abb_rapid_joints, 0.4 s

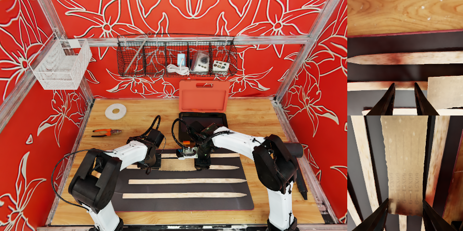R joints 40 116 84 -53 -7 -49, 294 -40 38, -1 14 -99, 100 -4 -1, 58. L joints -26 98 54 -36 -5 -24, 293 180 20, 20 1 -98, -2 -100 -1, 37. Camera -124 69 875, 65 0 -76, -1 -100 -1
T_ROB_R: MoveAbsJ [39.8,116.3,83.9,-53.1,-6.8,-48.9], vmax, fine, tool0;
T_ROB_R: g_MoveTo 58.0;
T_ROB_L: MoveAbsJ [-25.6,98.0,53.9,-35.7,-5.4,-23.7], vmax, fine, tool0;
T_ROB_L: g_MoveTo 36.8;

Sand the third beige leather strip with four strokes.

T_ROB_R: MoveAbsJ [36.7,113.5,76.8,-49.3,-7.0,-52.0], vmax, fine, tool0;
T_ROB_R: g_MoveTo 41.5;
T_ROB_L: MoveAbsJ [-25.7,98.7,52.0,-33.5,-5.4,-23.4], vmax, fine, tool0;
T_ROB_L: g_MoveTo 37.0;
